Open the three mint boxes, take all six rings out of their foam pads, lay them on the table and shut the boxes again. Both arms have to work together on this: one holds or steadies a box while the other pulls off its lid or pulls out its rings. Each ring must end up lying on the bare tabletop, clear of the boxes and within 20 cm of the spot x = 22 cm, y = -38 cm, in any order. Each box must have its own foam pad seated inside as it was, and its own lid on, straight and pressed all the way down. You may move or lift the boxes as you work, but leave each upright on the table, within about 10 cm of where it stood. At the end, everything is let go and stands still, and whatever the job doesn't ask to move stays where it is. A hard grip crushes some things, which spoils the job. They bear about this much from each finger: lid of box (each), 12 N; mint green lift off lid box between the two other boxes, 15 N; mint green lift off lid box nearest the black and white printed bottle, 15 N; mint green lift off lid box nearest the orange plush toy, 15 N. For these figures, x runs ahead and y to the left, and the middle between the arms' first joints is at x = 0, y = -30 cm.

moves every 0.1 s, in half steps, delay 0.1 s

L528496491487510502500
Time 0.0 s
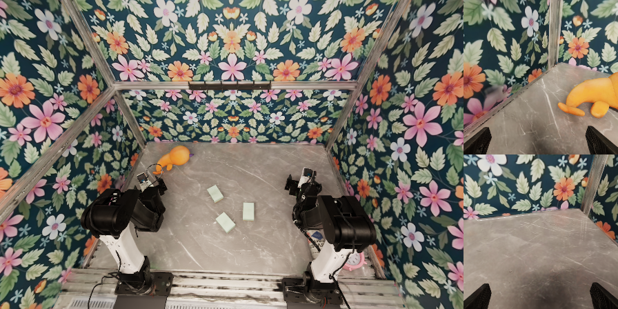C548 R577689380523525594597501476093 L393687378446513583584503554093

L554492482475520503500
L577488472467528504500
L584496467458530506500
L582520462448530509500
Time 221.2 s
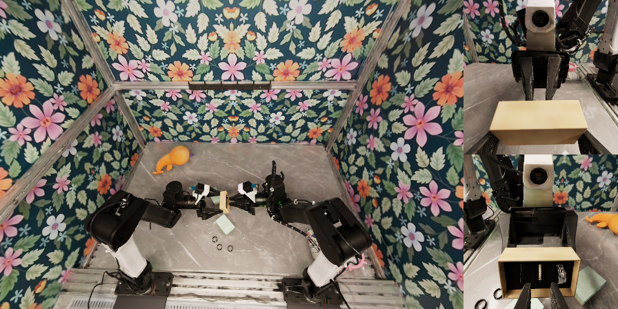C548 R492674342401514504504501600017 L487675342600505499499498400076

R487502502
R487506504
R487508504
R491510504
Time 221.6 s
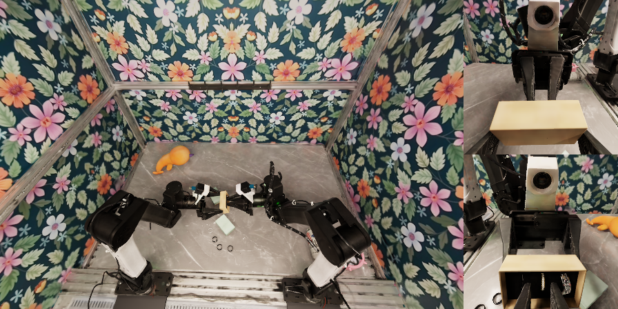C548 R490674342401514504504499600017 L487675342600505499499498400076

R495510505
R499510506
R499510504
R499510504
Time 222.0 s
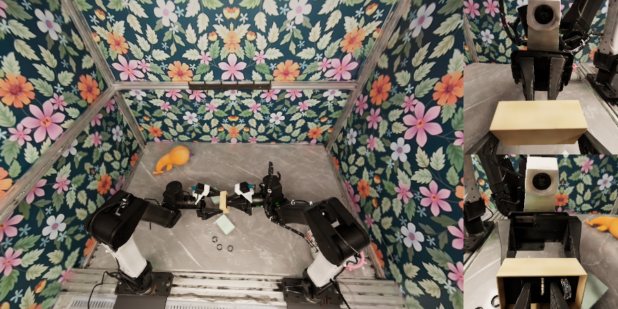C548 R489674342401514504504499600017 L487675342600505499499498400076

R500510502
R500510502
R500512502
R500510502
R500510502
R500510502
R500512502
R500510502
R500510502
R500508502
R500508502
R500508502
R500508502
R500508502
R500506502
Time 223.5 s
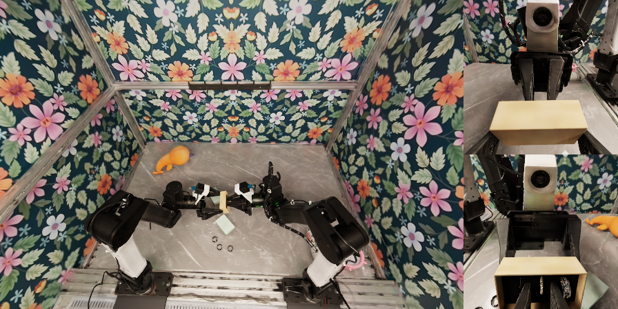C548 R489675342401514504504500600017 L487675342600505499499498400076

hold
hold
hold
R500500500500500500495
R500500500500500500495
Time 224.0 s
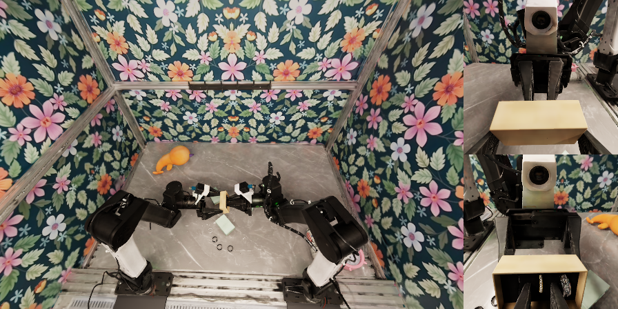C548 R489675342401514504504501600015 L487675342600505499499498400076

R500500500500500500494
R500500500500500500495
R500500500500500500495
R500500500500500500495
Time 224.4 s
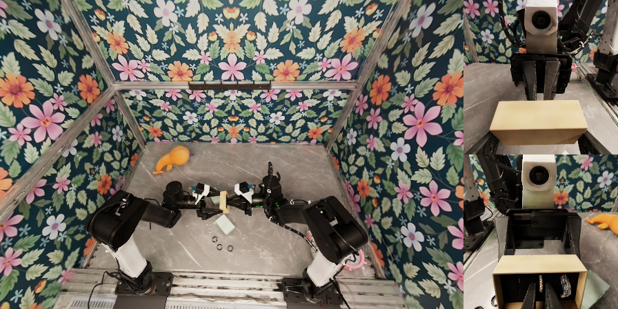C548 R489675342401514504504501600006 L487675342600505499499498400076

hold
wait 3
R514498501
R526494501
R539492499
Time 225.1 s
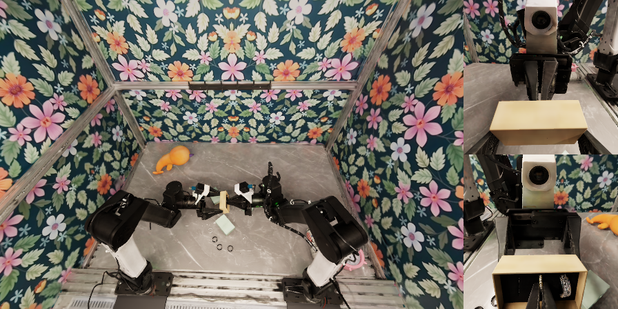C548 R490675342401514504504501600001 L487675342600505499499498400076

R546490494
R550490491
R550494485
R544514470510494488500
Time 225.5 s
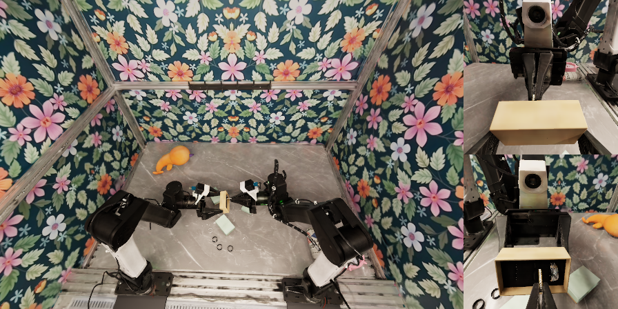C548 R496673344401514506506500600001 L487675342600505499499498400076

R540532459521492477500
R536544450528492469500
R534554449533492465500
R535562454534494462500
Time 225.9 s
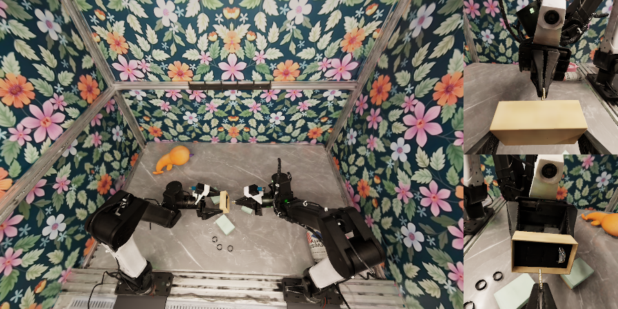C548 R500675340403523506502485599001 L487675342600505499499498400076

R537568452534494462500
R538570450534496460500
R538570448536496460500
R538566450536496460500
